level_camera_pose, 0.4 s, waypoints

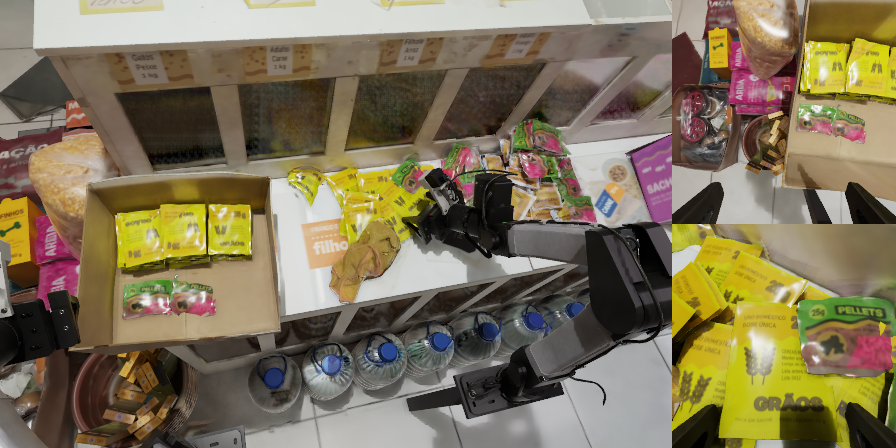R 278 775 449, -57 62 54, 68 -2 74, 91. L -333 558 133, -14 83 54, 96 -1 26, 90. Camera 815, 10 89 45, 99 -11 0
R570694362443562554568498574091 L417640283486583554596499526090

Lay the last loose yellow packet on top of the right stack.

R569694362443562553568500573080 L417640283486583554596499526091
